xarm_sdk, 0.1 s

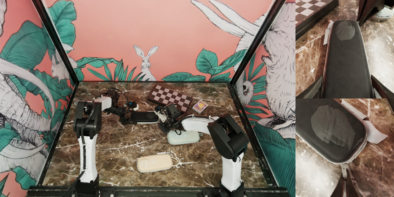R 377 -31 18, 41 33 -85, 63 -77 1, 4. L 422 133 26, -1 -82 -58, -100 0 2, 77. Camera -133 55 895, 63 0 -78, 1 -100 0
right.set_servo_cartesian([376.7, -31.2, 17.6, 179.1, -31.8, 39.7])
right.set_gripper_position(38)
left.set_servo_cartesian([421.9, 132.6, 26.3, 177.9, -54.7, -88.2])
left.set_gripper_position(700)

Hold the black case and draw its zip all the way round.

right.set_servo_cartesian([389.5, -36.8, 23.3, 180.0, -32.5, 60.2])
right.set_gripper_position(0)
left.set_servo_cartesian([421.3, 130.9, 25.4, 178.8, -54.1, -89.2])
left.set_gripper_position(577)
